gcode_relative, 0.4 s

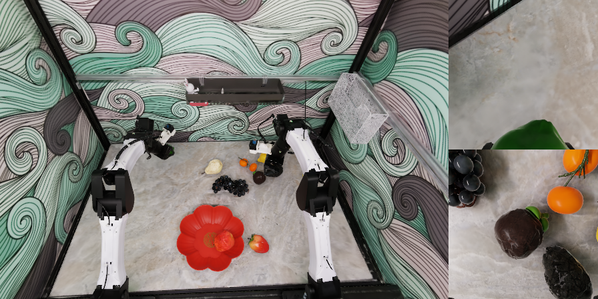R 485 -220 133, 11 22 -97, 94 -34 3, 92. L 597 223 106, 50 -36 -79, -59 -81 -1, 45. Camera -124 9 886, 68 -4 -73, -4 -100 2

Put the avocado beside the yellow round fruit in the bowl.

T1 G91 G1 X-0.4 Y0.0 Z-1.0 A-0.1 B0.2 C0.1 S91.8
T2 G91 G1 X0.0 Y0.0 Z0.0 A0.0 B0.0 C0.0 S0.0
